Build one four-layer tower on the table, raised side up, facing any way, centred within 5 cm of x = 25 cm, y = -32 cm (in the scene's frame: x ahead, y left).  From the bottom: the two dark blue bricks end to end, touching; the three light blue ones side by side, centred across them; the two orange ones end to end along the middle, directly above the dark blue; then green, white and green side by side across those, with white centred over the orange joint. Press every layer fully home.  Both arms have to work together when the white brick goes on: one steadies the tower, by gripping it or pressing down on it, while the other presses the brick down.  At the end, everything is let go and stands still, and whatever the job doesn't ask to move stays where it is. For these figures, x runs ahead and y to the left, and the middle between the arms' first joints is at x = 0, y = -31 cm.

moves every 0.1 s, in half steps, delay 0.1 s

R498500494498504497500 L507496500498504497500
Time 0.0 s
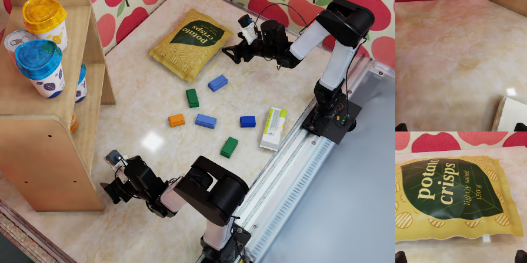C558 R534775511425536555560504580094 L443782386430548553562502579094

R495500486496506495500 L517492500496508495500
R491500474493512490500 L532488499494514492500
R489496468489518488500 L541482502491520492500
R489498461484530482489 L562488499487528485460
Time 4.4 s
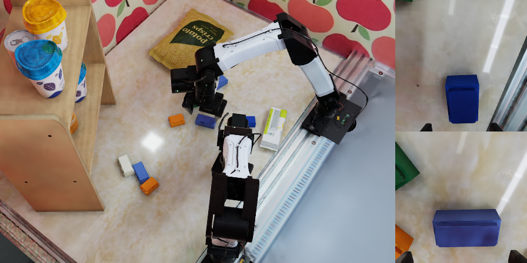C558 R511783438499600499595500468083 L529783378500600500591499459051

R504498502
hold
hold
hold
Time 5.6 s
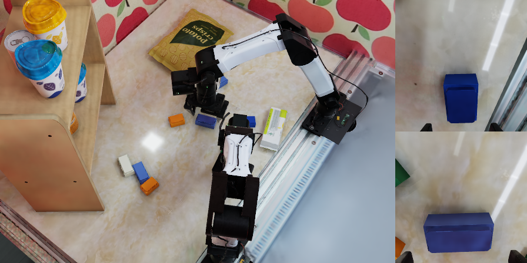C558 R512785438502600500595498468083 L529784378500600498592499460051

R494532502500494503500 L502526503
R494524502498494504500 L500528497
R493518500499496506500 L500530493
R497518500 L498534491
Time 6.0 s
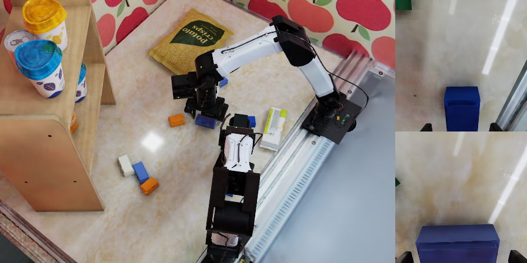C558 R512789438502600500595498469083 L530786380500600500592500461051

R498518501 L498534491
R497514502 L498526494
R498512501 L498526494
R500510500 L498528491
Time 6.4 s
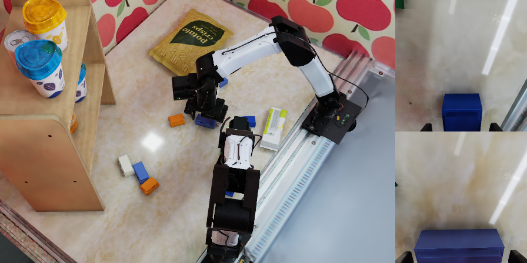C558 R512791438501600500595499469083 L530789380500600500592500462051

R501510502 L497526490
R501508502 L497522490
R501508502 L498516491
R501506502 L498514491
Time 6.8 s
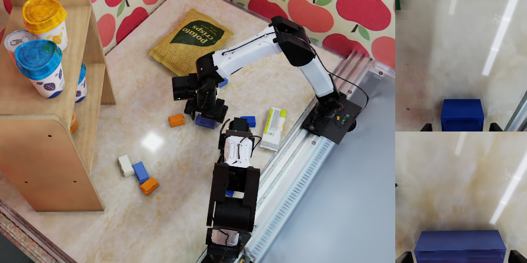C558 R512791438500600500595500469083 L530791380500600500592500462051

L497514490
L499514488
L497512490
L498508494
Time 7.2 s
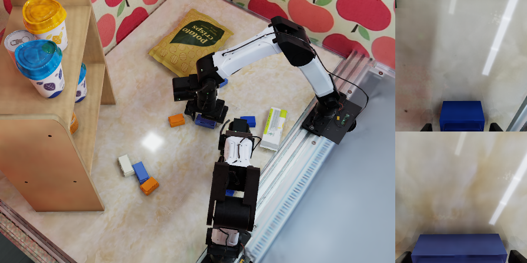C558 R512792438500600500596500470083 L530792380500600499592500462051

L499504498
hold
hold
hold
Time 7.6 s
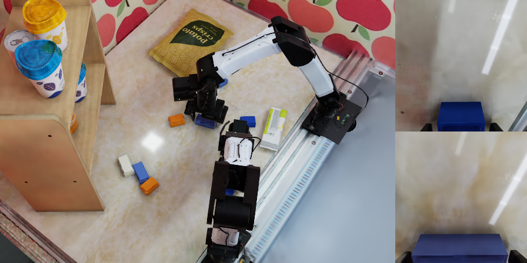C558 R512792438500600500596500471083 L530792379500600499592500462051

hold
R500498500500500500468 L499500498500500500467
R500498500500500500468 L499500498500500500467
R500500500500500500483 L499500498500500500483
R500500500500500500488 L500498500500500500488
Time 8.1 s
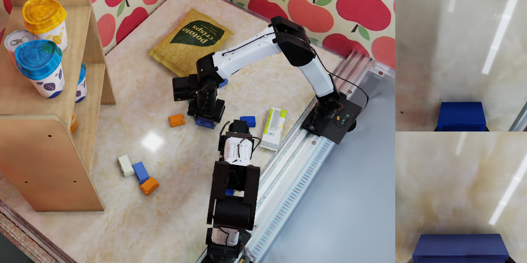C558 R512792438500600500596500471063 L530793379500600499592500462031

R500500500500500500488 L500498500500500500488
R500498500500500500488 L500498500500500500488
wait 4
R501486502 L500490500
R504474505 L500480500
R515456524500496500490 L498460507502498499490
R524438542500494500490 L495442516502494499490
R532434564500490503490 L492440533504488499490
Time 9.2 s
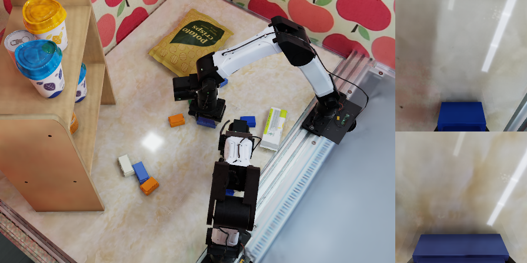C558 R513791439502600500596498472063 L530791379500600498592499462031

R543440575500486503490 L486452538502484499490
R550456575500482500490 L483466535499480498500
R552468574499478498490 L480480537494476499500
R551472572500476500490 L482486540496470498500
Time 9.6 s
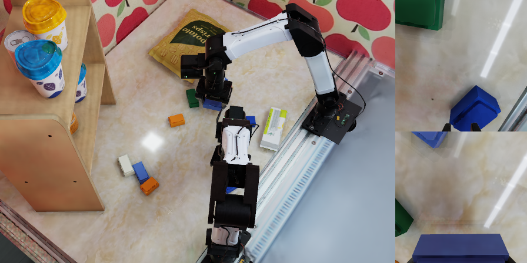C558 R519784451501600500597499475063 L527784386500600500595500469019

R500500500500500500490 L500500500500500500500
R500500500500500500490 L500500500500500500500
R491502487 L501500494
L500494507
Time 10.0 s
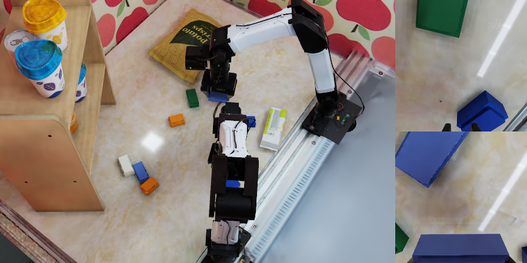C558 R522783456502600500598498479063 L526784387500600498597500475019

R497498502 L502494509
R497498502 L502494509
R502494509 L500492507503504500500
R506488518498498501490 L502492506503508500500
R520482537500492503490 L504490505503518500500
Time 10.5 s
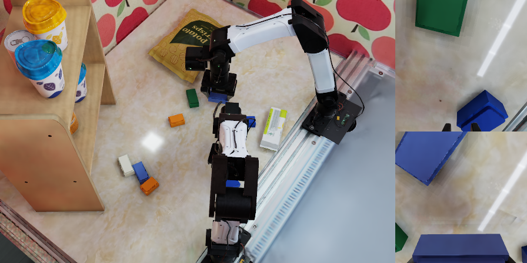C558 R522783457502600500598498479063 L526784387500600498597500475019

R533476555500484503490 L504490499503526500500
R546470566500478503490 L506490495502534499500
R547466570499474506490 L510488493502538499500
R546470566498472504490 L510488490502538499500
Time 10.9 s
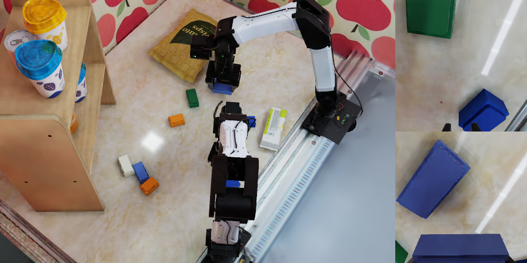C558 R527782466502600500598498482063 L526784387500600498594500465019

R549476563498470501490 L512488489502540499500
R547480560498470501490 L511490487502540499500
R543482552498472501490 L509492486502536499500
R532482534500476503490 L507494485500528500500
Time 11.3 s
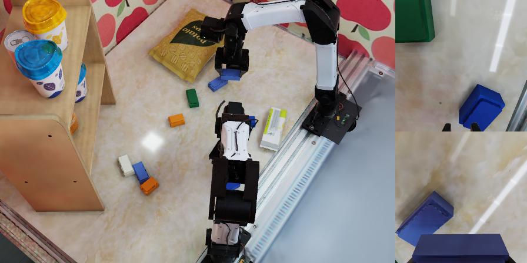C558 R534779479501600500600499491063 L527782387500600500586500449019

R525482524500478503490 L507498482500528500500
R521484519500480503490 L506500481497528500500
R521486522500484503490 L506500481497528500500
R520486520498486504490 L505498484499526498500
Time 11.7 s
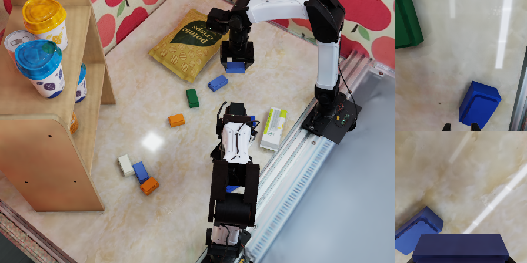C558 R537778484501600500600499499063 L528782386500600500579501439019

R515486514498488504490 L507498482499524498500
R512486509498490504490 L509498481499528498500
R512486506500490503490 L507500480497532500500
R512486506500492503490 L509500478497534500500
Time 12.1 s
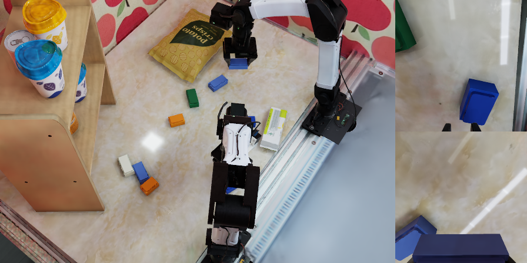C558 R540778488501600500600499503063 L528781386500600501572501430019

R508486501500494503490 L509500478497534500500
R504488499500494503490 L509500478499534498500
R502488496 L506500481499528498531
R502488496 L505502484499522498531
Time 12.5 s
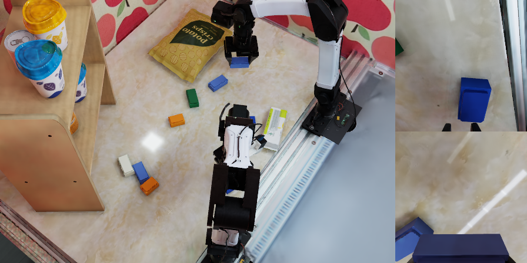C558 R540777489501600500600499505063 L529781384500600501561501420026

R502488496 L505502486497516500518
R502488496 L505502486497510500500
R502490496 L505502486499506498500
R500494497 L503502488
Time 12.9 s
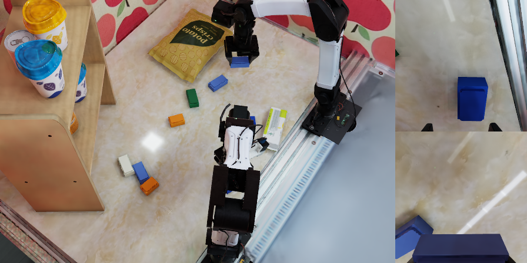C558 R541777489500600500600500506063 L529781384500600501555501417050

L503502488
L504500492
L504500495
L502500496
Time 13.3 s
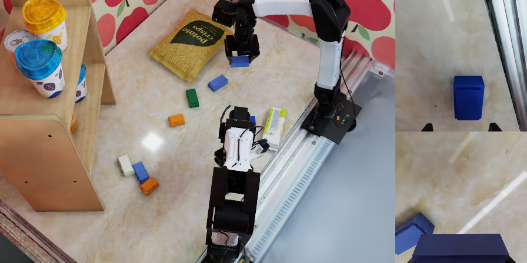C558 R541776488499600500600501507063 L529781383500600501554501416050

L502500496
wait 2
L503508498497500500500
L504514495
L505528494
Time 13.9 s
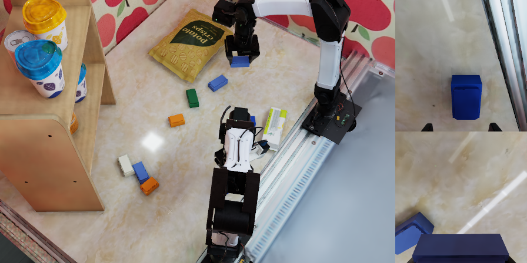C558 R541776488499600499600501507063 L529782382500600500554500416050

L506536495497498500500
L506536501
L505534506
L503530510
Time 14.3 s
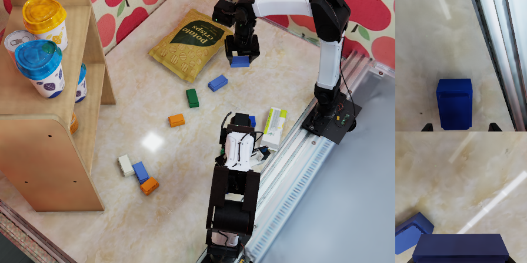C558 R541776488499600499600501507063 L530786380499600498553499415050

L503528510
L504526512
L503520510
L503520510
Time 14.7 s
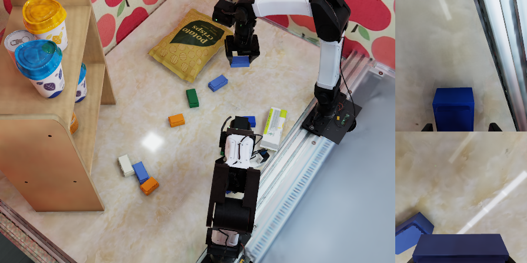C558 R541776488499600499600501507063 L530789380500600498553499415050

L502522509
L502520506
L502516506
L502510509
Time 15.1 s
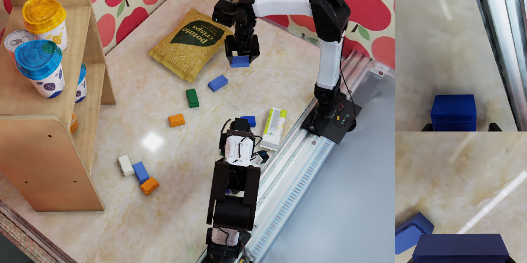C558 R541776488499600499600501507063 L530791380500600499553499415050

L502508509
L502508506
L501506504
L501504504
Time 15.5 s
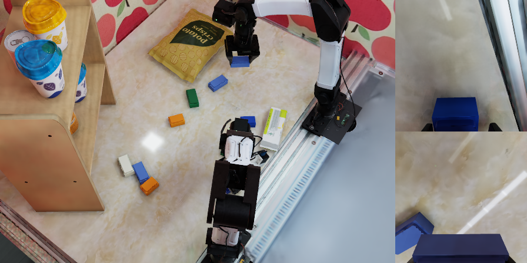C558 R541776488499600499600501507063 L530792380500600499553499415050

L501502504
hold
hold
hold
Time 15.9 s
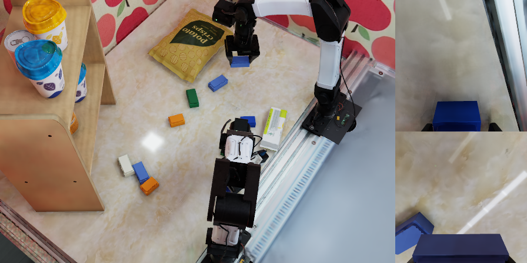C558 R541776488499600499600501507063 L530792381500600498554499416050

L501498502500500500469
L501498502500500500469
L501498502500500500482
L500498503500500500488
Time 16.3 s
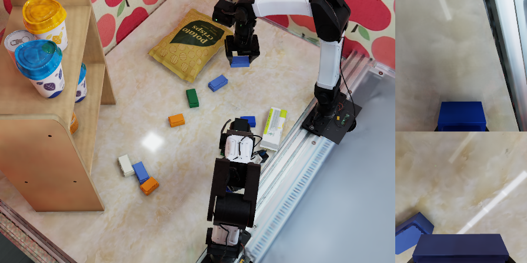C558 R541776488499600499600501507063 L530792381500600498554499416031

L501498502500500500488
L501498502500502500488
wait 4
L499490498
L499480498
L496462505500496500490
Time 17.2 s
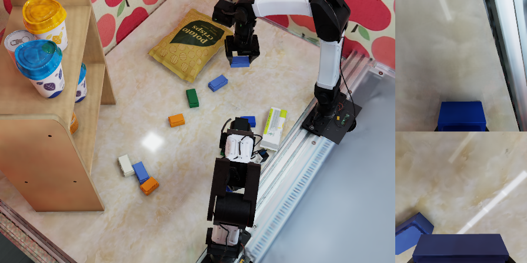C558 R541776488499600499600501507063 L530792381500600498554499416031

L493448510500492500490
L485450523500482500490
L480456530500472500490
L473472535497460500490
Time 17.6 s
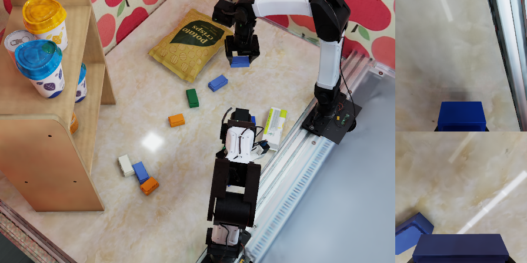C558 R541776488499600499600501507063 L530785385500600500557500418031

L472486536496452501490
L473496537496446501490
L473498537497442500490
L474498539498440501490
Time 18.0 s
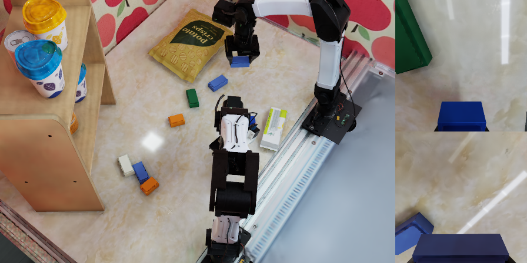C558 R541776488499600499600501507063 L527782392500600499573499432031

L474498539498440501490
L475500541498440501490
L474500539498440501490
L474500539498438501490
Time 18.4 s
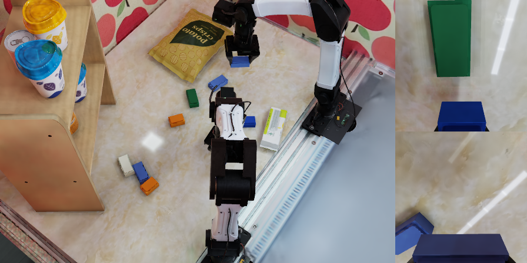C558 R541776488499600499600501507063 L523782400500600499589499454031

L474500539498438501490
L474502539498438501490
L473502537498438501490
L473502537498438501490
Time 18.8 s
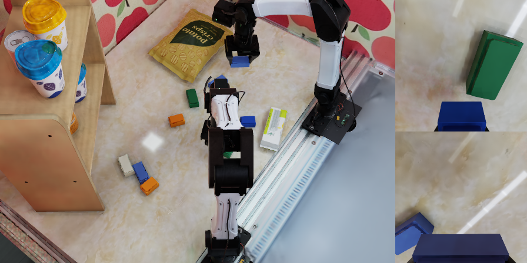C558 R541776488499600499600501507063 L521782407501600499598499481031

L473500537498438501490
L473502537498438501490
L473502537497438502490
L472502536497438502490
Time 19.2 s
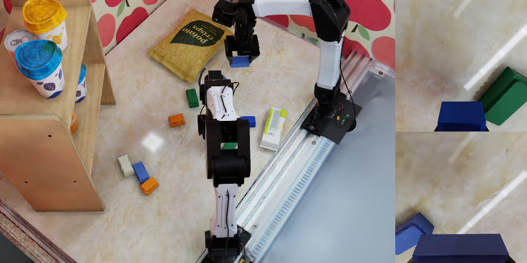C558 R541776488499600499600501507063 L518782414501600499600499509031

L472502536497438502490
L470502534497436502490
L469504535497436502490
L469506535497438502490
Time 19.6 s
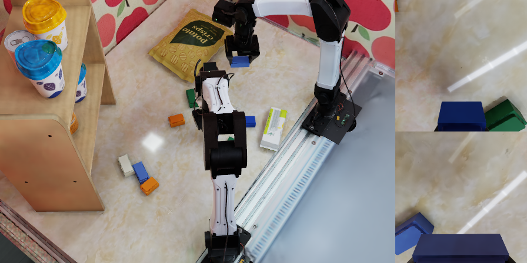C558 R541776488499600499600501507063 L515781422501600500593499536031

L469508535496440501490
L467512536494444502490
L467516536494448502490
L470526530495458504490
